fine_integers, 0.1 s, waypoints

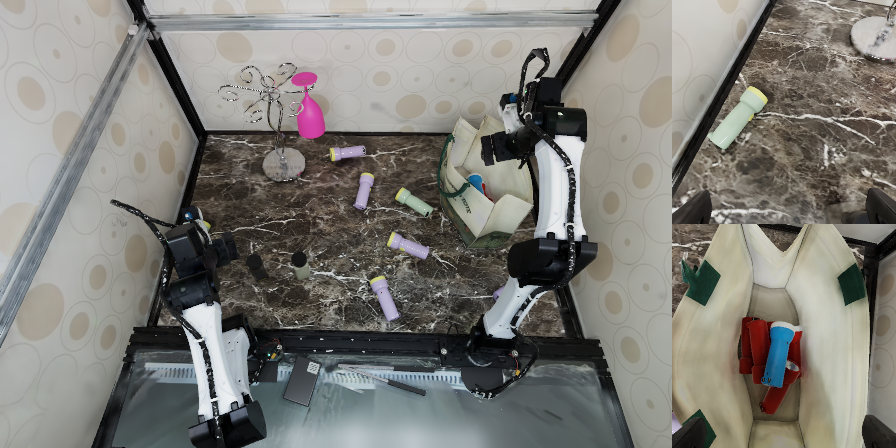R 421 -339 297, 49 -4 -87, 14 -98 12, 94. L 206 377 201, 72 23 -65, 30 -95 0, 91. Camera -178 44 985, 49 3 -87, 3 -100 -2
42134,-33865,29695,29511,2495,7656,9408,20560,37683,20092,-27119,-4218,-12452,9111

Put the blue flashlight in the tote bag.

42438,-33703,30296,29455,2461,7933,9475,20520,37698,20053,-27110,-4204,-12507,9216
